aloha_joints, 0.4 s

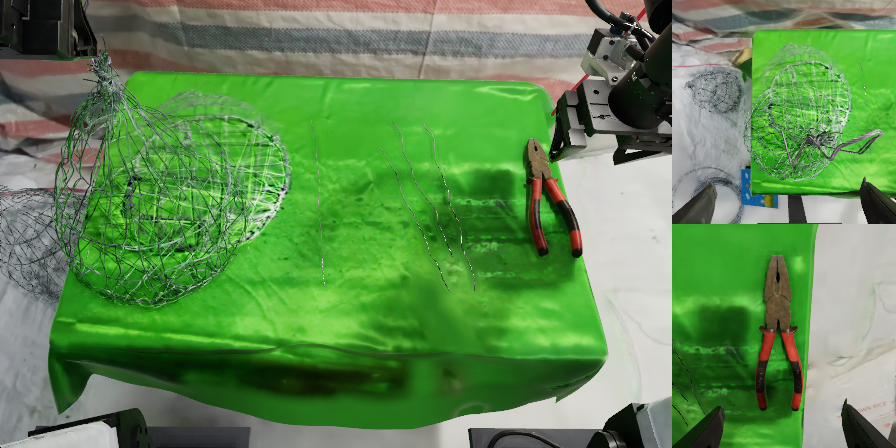R joints -6 102 83 -66 -1 -5, 343 -262 107, 9 1 -100, -1 -100 -1, 74. L joints 13 78 99 -84 7 11, 280 274 303, 48 -2 -88, 0 -100 2, 92. Camera 0 52 545, 48 -3 -87, 0 -100 3
[0.225, 1.362, 1.730, -1.460, 0.129, 0.199, 1.00, -0.102, 1.774, 1.443, -1.157, -0.014, -0.088, 0.81]

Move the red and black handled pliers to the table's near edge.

[0.225, 1.362, 1.730, -1.460, 0.129, 0.199, 1.00, -0.079, 1.892, 1.467, -1.126, 0.006, -0.065, 0.80]
